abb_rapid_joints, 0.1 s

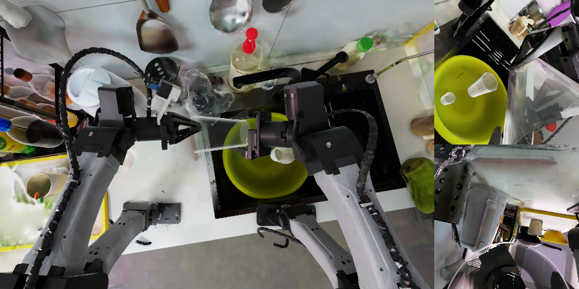R joints 15 73 62 -50 -47 111, 243 -37 386, 12 79 -60, -98 -1 -21, 72. L joints -3 75 52 -37 71 9, 258 58 393, 11 -95 -28, -62 -29 73, 13. Camera 150 -4 873, 13 2 -99, 1 -100 -2
T_ROB_R: MoveAbsJ [15.2,73.1,62.0,-50.5,-47.4,110.8], vmax, fine, tool0;
T_ROB_R: g_MoveTo 71.5;
T_ROB_L: MoveAbsJ [-2.7,75.5,52.4,-37.0,71.3,9.2], vmax, fine, tool0;
T_ROB_L: g_MoveTo 12.6;

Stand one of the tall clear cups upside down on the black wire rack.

T_ROB_R: MoveAbsJ [15.2,73.1,61.9,-50.9,-47.4,110.8], vmax, fine, tool0;
T_ROB_R: g_MoveTo 31.1;
T_ROB_L: MoveAbsJ [-2.7,75.5,52.4,-36.8,71.3,9.2], vmax, fine, tool0;
T_ROB_L: g_MoveTo 29.7;
